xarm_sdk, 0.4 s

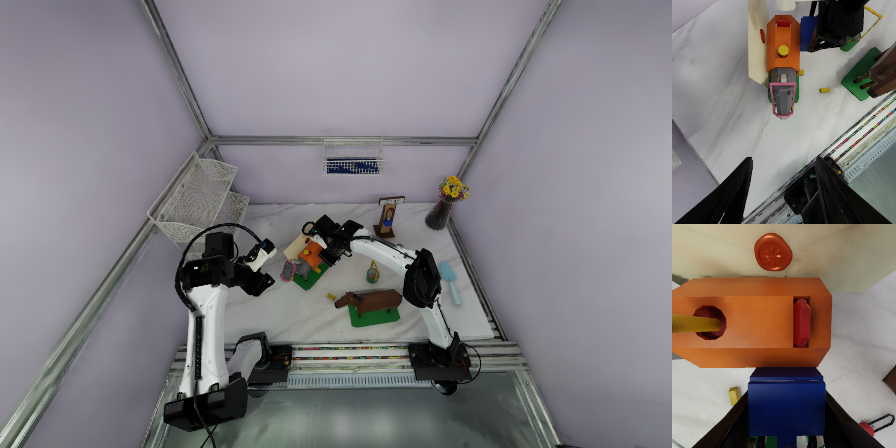R 341 70 131, 30 19 -93, 77 -62 12, 56. L 190 278 251, 40 -32 -86, -63 -78 0, 64. Camera -125 63 892, 63 -2 -77, -1 -100 1
right.set_servo_cartesian([340.6, 70.5, 130.6, 172.6, -19.6, 53.5])
right.set_gripper_position(501)
left.set_servo_cartesian([190.3, 278.5, 251.5, -180.0, -30.4, -38.8])
left.set_gripper_position(574)

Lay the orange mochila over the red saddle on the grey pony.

right.set_servo_cartesian([336.3, 73.7, 113.7, 179.8, -19.0, 51.6])
right.set_gripper_position(136)
left.set_servo_cartesian([190.1, 278.3, 251.4, -180.0, -30.4, -38.7])
left.set_gripper_position(577)
